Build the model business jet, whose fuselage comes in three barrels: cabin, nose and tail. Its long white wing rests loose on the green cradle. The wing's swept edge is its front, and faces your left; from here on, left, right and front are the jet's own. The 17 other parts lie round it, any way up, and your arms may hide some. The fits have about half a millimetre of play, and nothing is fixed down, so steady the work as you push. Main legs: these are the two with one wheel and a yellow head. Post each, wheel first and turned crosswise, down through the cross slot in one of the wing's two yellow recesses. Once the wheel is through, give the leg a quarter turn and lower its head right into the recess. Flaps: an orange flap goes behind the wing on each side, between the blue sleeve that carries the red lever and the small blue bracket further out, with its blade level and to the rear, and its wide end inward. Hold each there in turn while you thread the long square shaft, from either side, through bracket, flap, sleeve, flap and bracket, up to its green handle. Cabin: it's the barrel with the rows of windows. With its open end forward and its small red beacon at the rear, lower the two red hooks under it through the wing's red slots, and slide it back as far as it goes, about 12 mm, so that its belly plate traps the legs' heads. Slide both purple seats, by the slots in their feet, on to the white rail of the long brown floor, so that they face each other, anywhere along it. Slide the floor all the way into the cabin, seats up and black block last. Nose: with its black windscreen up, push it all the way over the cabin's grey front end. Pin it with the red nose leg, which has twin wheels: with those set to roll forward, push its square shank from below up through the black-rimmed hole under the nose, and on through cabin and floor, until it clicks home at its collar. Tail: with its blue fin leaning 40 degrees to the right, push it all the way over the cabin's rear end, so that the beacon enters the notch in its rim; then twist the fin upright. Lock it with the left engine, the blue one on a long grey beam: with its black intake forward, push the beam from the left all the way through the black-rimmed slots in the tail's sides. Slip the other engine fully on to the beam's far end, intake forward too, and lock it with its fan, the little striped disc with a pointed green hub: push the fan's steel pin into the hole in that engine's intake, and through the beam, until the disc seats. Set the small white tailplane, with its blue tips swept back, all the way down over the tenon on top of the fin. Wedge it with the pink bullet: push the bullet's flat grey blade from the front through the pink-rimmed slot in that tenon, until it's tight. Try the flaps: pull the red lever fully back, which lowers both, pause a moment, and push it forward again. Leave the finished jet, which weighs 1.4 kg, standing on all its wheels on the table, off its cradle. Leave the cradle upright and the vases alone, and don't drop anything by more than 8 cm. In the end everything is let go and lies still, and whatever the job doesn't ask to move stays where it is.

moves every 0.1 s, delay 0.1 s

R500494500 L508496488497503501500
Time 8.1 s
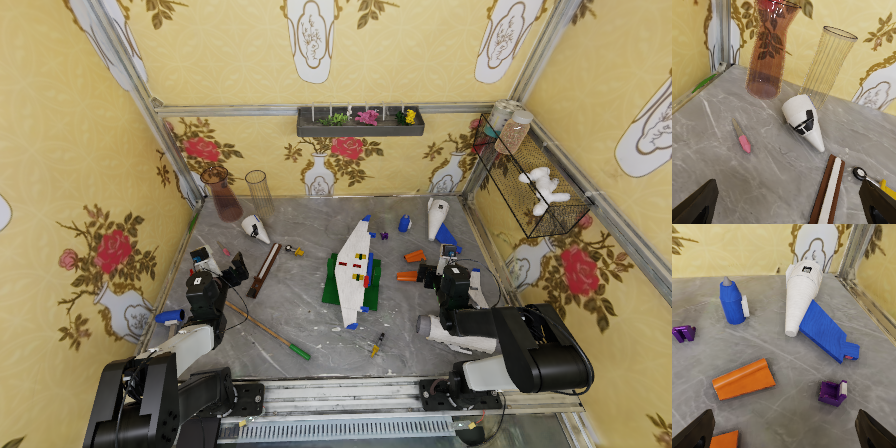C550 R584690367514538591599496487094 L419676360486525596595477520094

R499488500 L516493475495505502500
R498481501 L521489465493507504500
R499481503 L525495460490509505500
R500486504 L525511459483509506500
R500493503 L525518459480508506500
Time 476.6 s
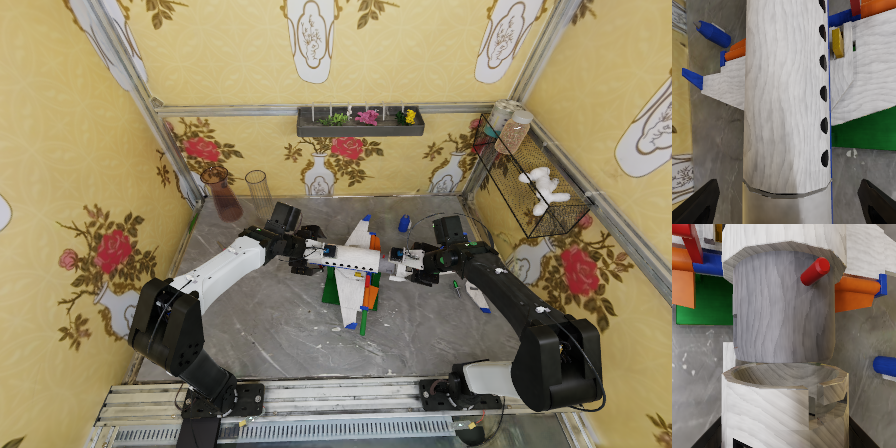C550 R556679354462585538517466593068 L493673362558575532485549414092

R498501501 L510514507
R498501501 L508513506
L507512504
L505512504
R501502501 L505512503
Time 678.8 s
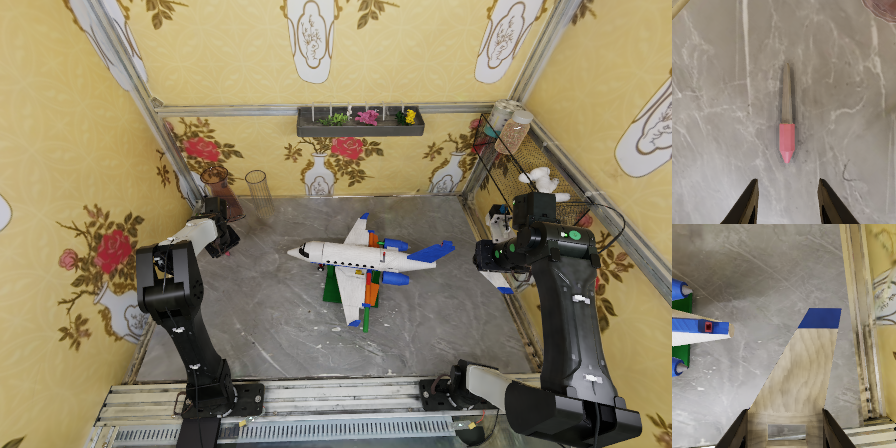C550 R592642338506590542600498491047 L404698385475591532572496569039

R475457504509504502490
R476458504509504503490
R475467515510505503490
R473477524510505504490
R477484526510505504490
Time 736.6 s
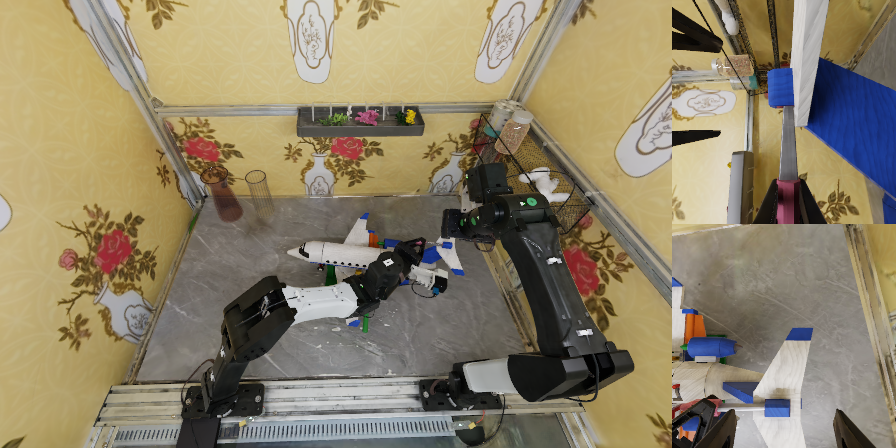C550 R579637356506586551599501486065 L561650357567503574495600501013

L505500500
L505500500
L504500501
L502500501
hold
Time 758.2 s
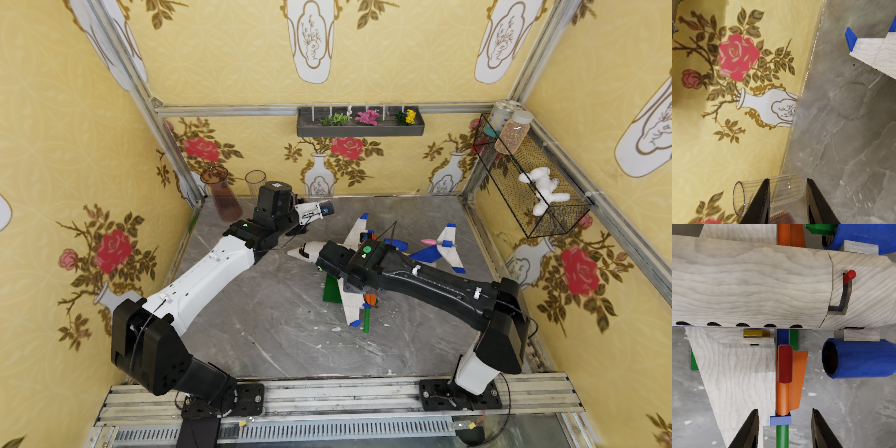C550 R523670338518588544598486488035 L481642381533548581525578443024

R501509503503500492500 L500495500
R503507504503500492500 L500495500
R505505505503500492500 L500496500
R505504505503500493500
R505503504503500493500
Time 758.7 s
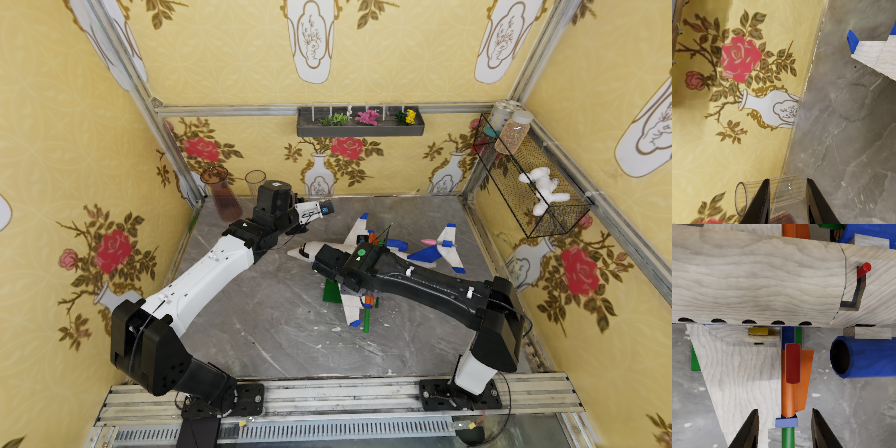C550 R522671337518588544598486488035 L481640381533547582525579444024

R505503504503500493500
R505503503503500493500
R504502502502500495500
R504500500501500497500
R504499500
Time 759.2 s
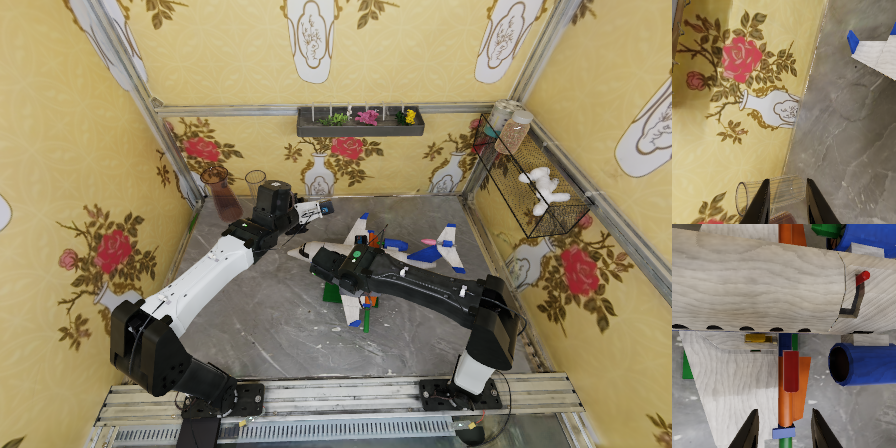C550 R523672339523585547597481488035 L481640381533547582525579444024

R503499499
hold
hold
hold
hold
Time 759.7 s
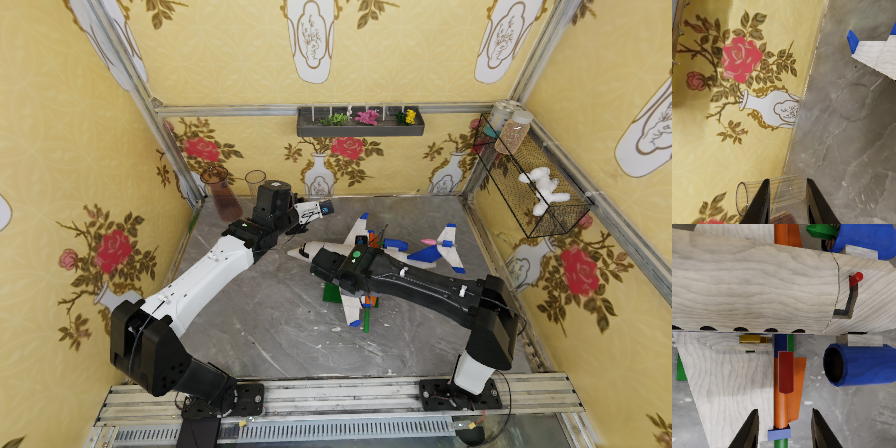C550 R524672339524585547597479488035 L481640381533547582525579444024

hold
R503508505
R506516510500501501500
R505520513
R502517517
R498514516502499504500
R497513515502499503500
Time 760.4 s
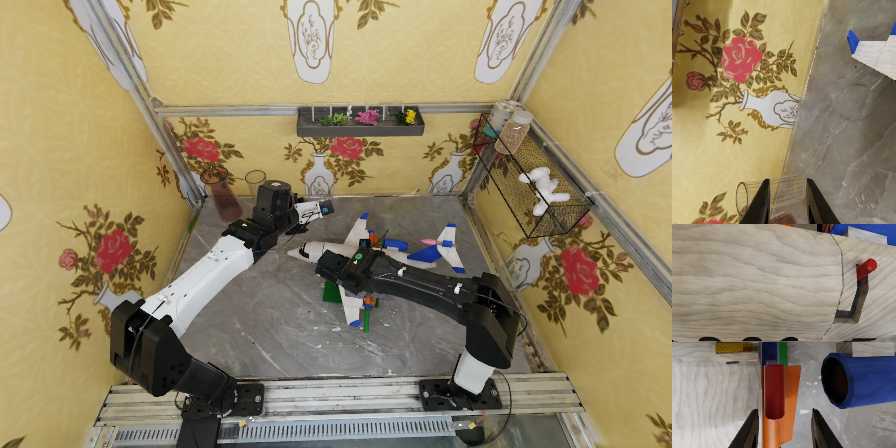C550 R527679341527585545596477486035 L481640381533547582525579444024

R496508511501499503500
R494504509501499503500
R495503506501499502480
R495503505500499502480
R496503504500499501488
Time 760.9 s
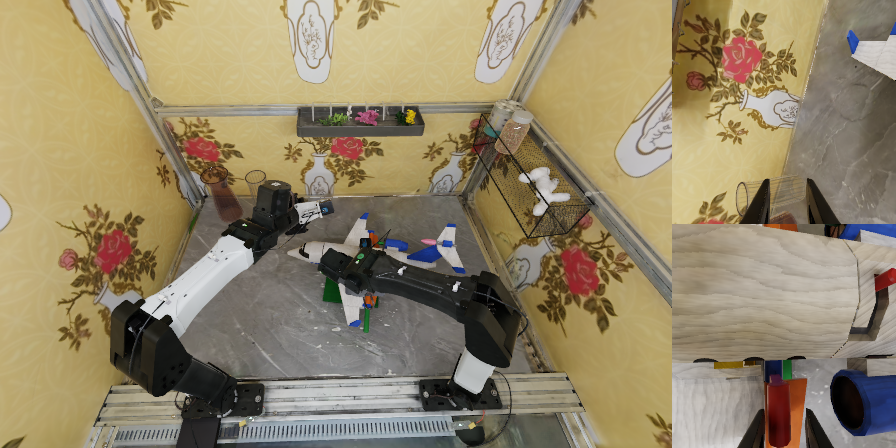C550 R527681343525585546597479486017 L481640381533547582525579444024

R498502503
R498502503
R498502502
R503502501
R506502499
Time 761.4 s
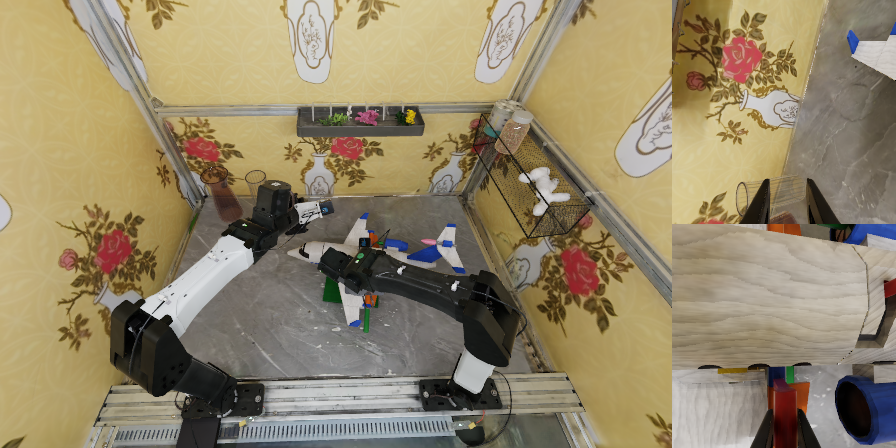C550 R527681344525585547597479487016 L481640381533547582525579444024

R507501499
R507498498
R509495498
R509494497
R510493496
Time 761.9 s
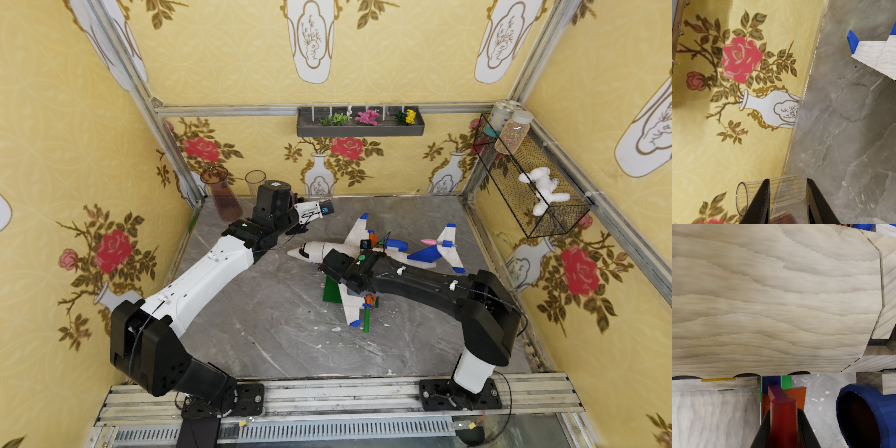C550 R529684344525585546597478487016 L481640381533547582525579444024

R511493496
R511493496
R509493496
R507493497
R505493497
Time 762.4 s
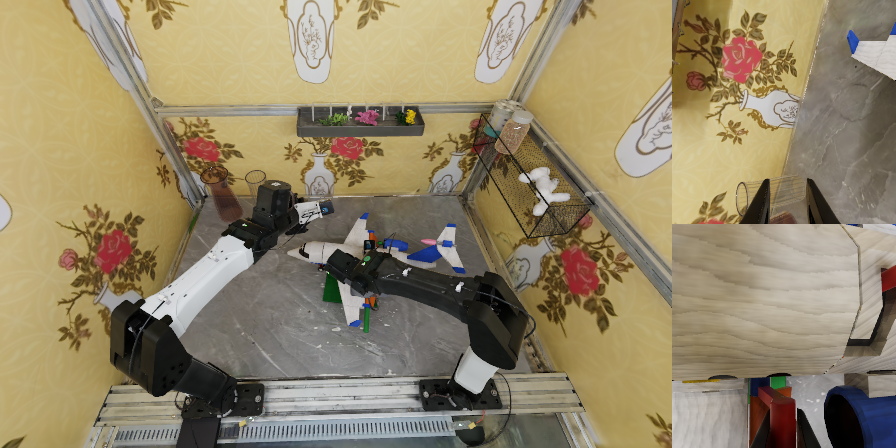C550 R531684344525585546597479487016 L481640381533547582525579444024

R505493497
R505492497
R505493497
R504493497
R503493497
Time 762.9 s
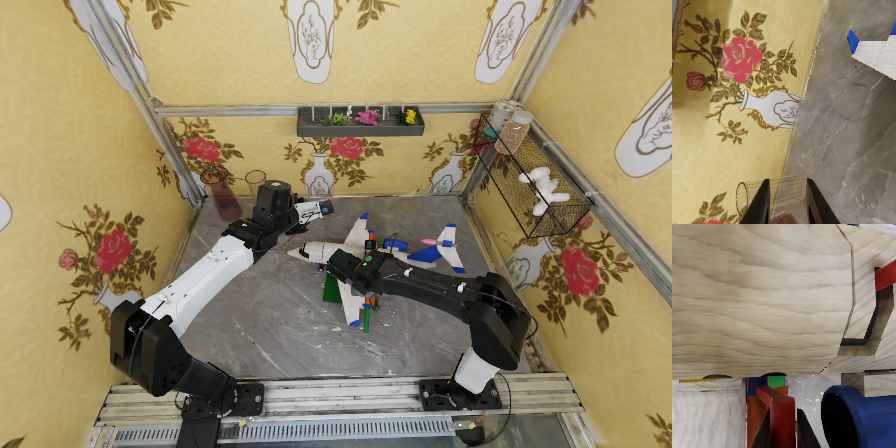C550 R531683343524585546597480487016 L481640381533547582525579444024

R503496498
R502498499
R502500499
R502500499
R502500499
R502500499
hold
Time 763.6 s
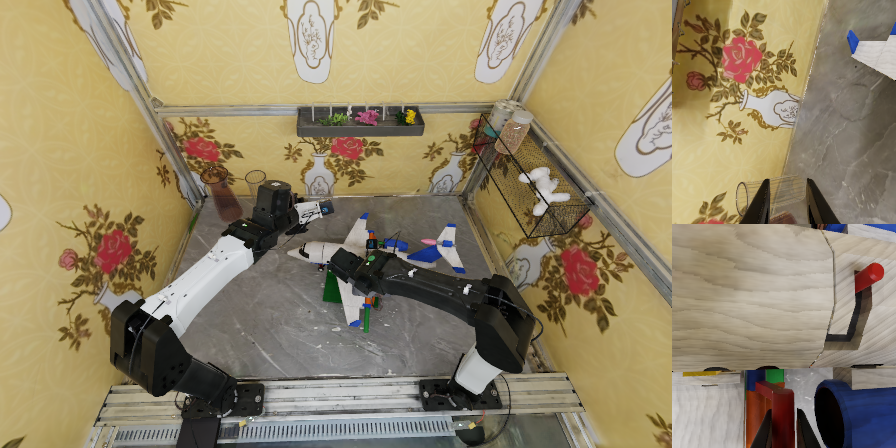C550 R531682343523585546597481487016 L481640381533547582525579444024

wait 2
R497499500
R492498500
R489497501
R486497502
R484500504
R481503505
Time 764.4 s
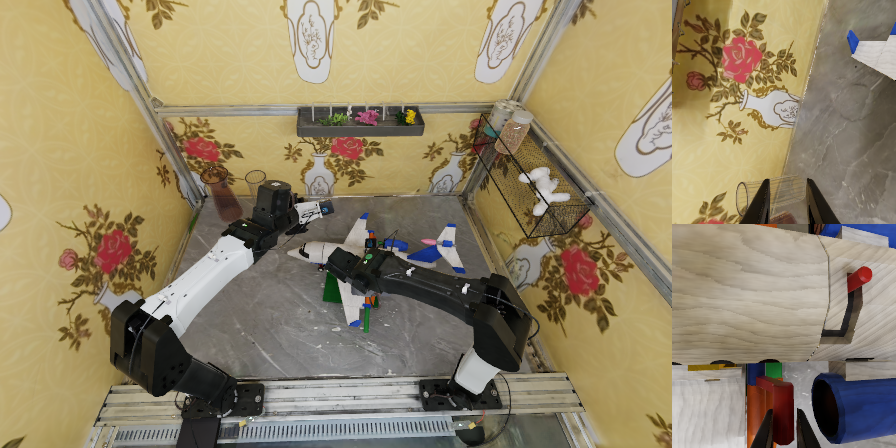C550 R531680342526585545597478487016 L481640381533547582525579444024

R481504506501499503500
R480504506501499504500
R478504507502499504500
R478504507502499504500
R475505507502499505500
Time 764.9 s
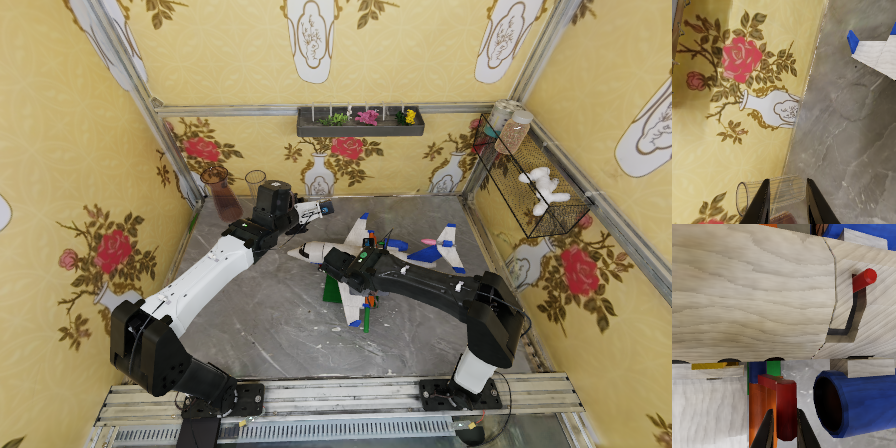C550 R530680342529585545596474487016 L481640381533547582525579444024

R472506507502499507500
R472506507502499507500
R472506507502499508500
R473506507502499509500
R473506507502499509500
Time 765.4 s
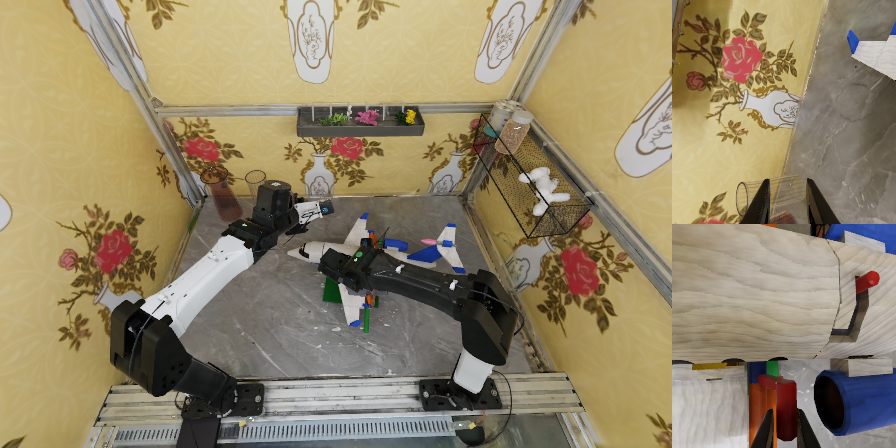C550 R530680342531584544595472487016 L481640381533547582525579444024

R473506507502498509500
R473506507502498509500
R475506506502499509500
R478507506502499509500
R481507506501500508500
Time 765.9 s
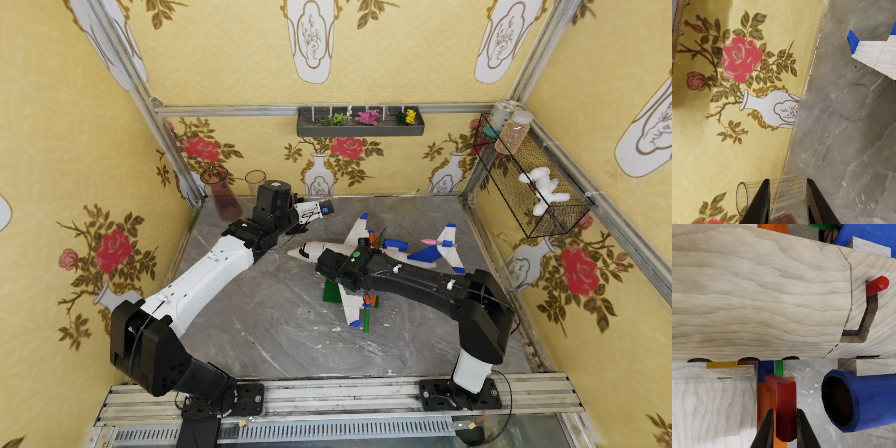C550 R527680343529584545596474487016 L481640381533547582525579444024

R486505505501500507500
R494502503501500503500
R500498502
R500498502
R500498502
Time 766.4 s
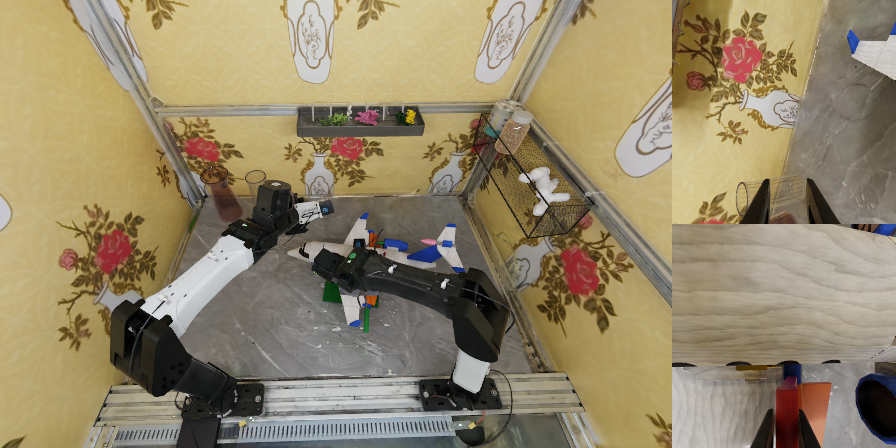C550 R524682344525586545597478488016 L481640381533547582525579444024

R500498502
R500498502
R500498502
R500498502
R500498502
R500498501
R500498501
R501498501501500501514 L508493495493503501540
R502498500501499501514 L517485490486507501540
R502493496501500500509 L522482486480509501540
R505487491 L525493479475512501526
R504482488499500497500 L525514473469513503517
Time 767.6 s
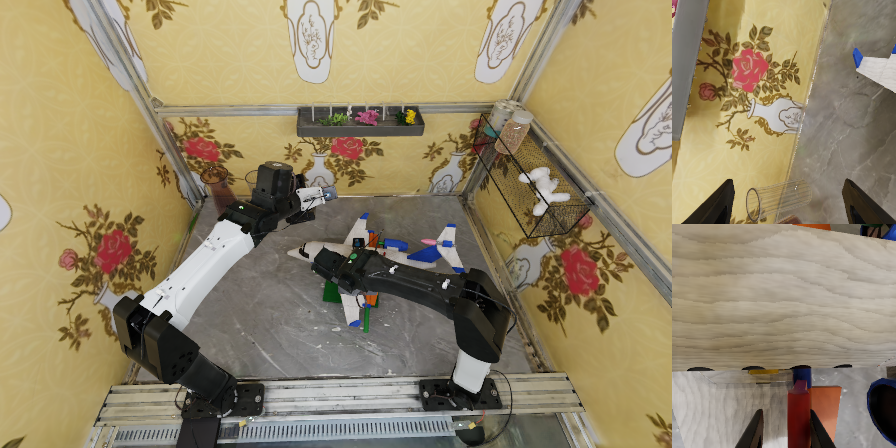C550 R522682344522586547598482487030 L486627382538551577523575438085

R503477485499500497500 L524528471466513505500
R503473482499500497500 L524537469465513505500
R506473480499500497500 L523540467466513504500
R508473479499500496500 L522546466466513504500
R512475479498501495500 L522548466467513503500
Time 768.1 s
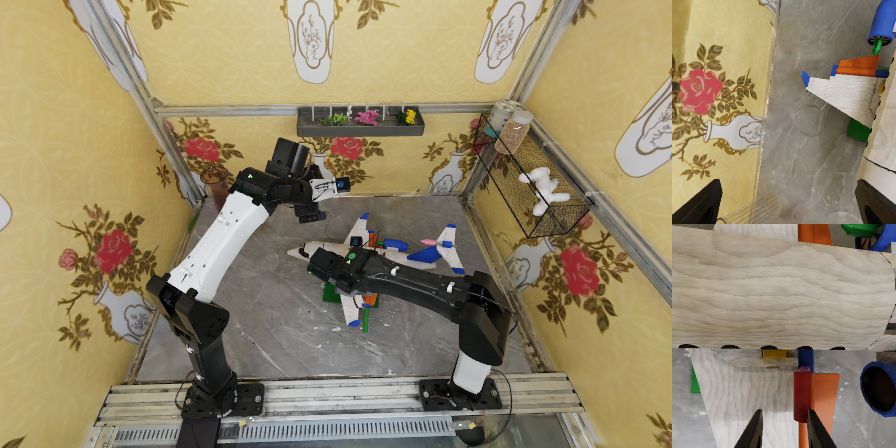C550 R518676342517585549598487488030 L496632377545573552511553416088

R529481474497502493500 L520549469470512502500
R544485469497503493500 L518547471473511502500
R556488463497504493500 L516542473476510501500
R550493468497504492500 L513529478482508500500
R549496470497504492500 L514531479483508500500
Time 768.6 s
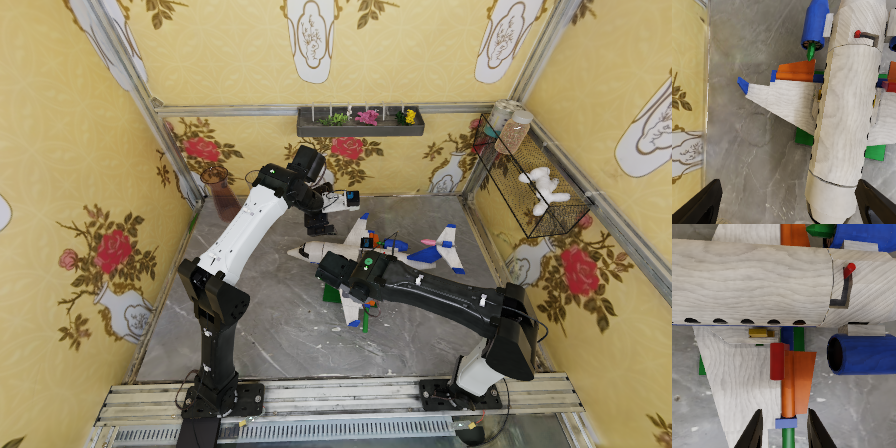C550 R526668334514585551599493485030 L502646371547584526501529404088

R550499471497504492500 L515535480483509500500
R557499467497504491500 L517542480482510500500
R548496473498503492500 L514539482484508500500
R549495474498504492500 L513542481483508500500
R552497475498504491500 L513543481483509500500
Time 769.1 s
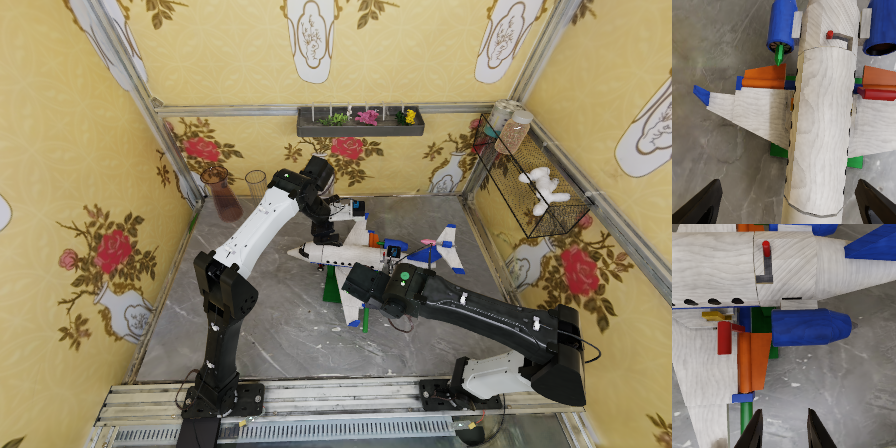C550 R537666327511585552598499481030 L506656368548587512496516401088

R560498472498505490500 L516547482482509500500
R553498476498504490500 L514542483484508500500
R554497478498505490500 L509531484487506500500
R557497479498505490500 L505517485491505499500
R563497477498506490500 L504509487493504498500
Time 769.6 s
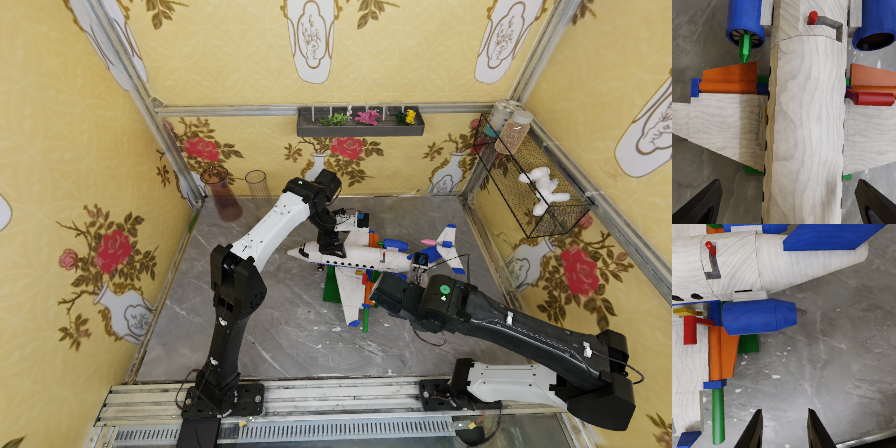C550 R549663321509584554597504478030 L509667367548588500491505401088

R556497480498505489500 L503509488494504499500
R556497482498505489500 L503509488494504499500
R558498484497505488500 L502509488494503499500
R565497484497505489500 L502507490494503499500
R554498484497502488500 L502504493496502500500
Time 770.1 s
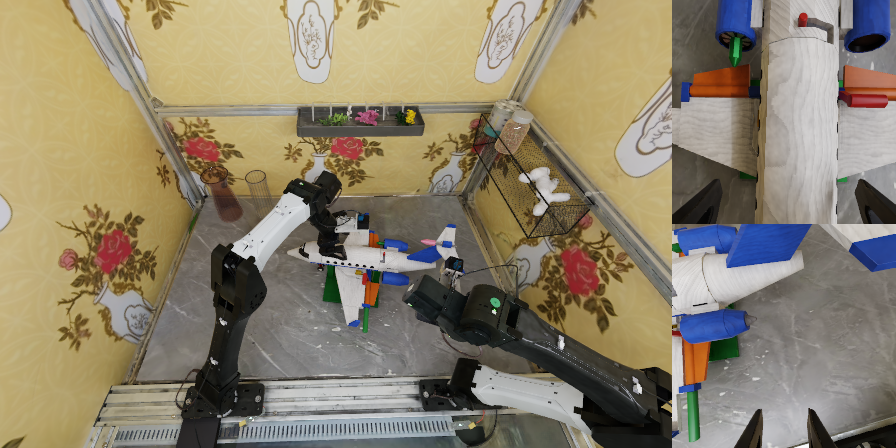C550 R565658318509582557594512469030 L510669365549587496488502401088

R551500485494499487500 L501501496
R550502488492497486500 L500502498
R553500491491498487500
R539501490492493490500
R525502494490487491500
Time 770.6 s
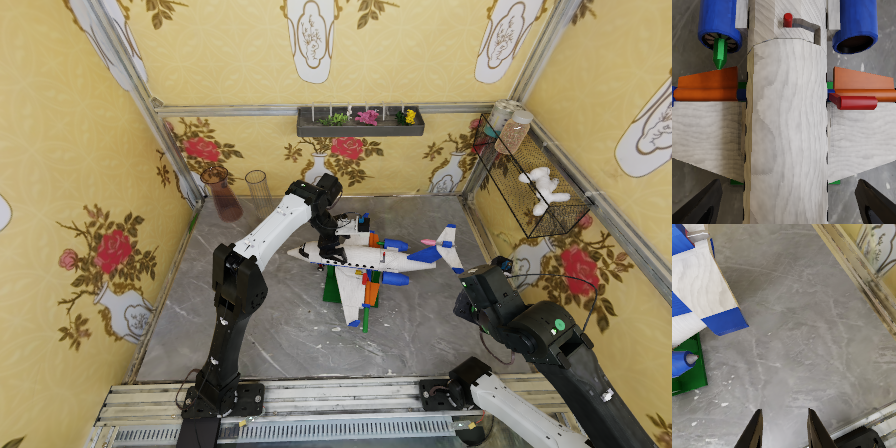C550 R587654317520579558590509456030 L510669363549587493487499401088

R515502499491485493500
R513501500492486495500
R508500501493487497500
R504500501493487498500
R502500501493489499500
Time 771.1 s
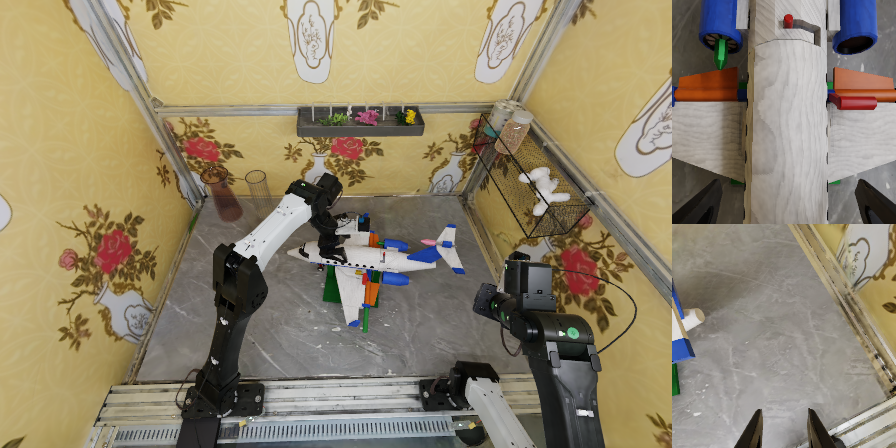C550 R594653319521580557592503462030 L510669363549587493487500401088

R501500499494491499500
R501501498494493500500
R502500497495495500500
R503501497495496501500
R502501496495496501500
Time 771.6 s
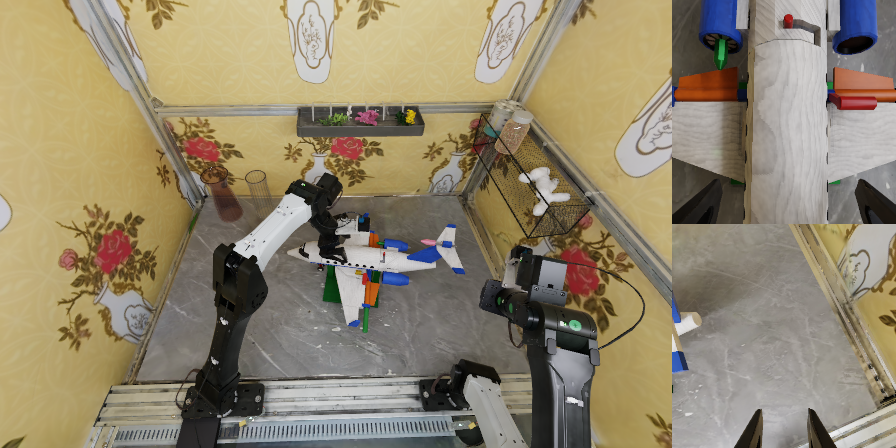C550 R597652321520579557594501466030 L510669363549587493487500401088

R499502495495496501500
R496503495495496502500
R495503494495497502500
R496504494495498502500
R496504493495498502500
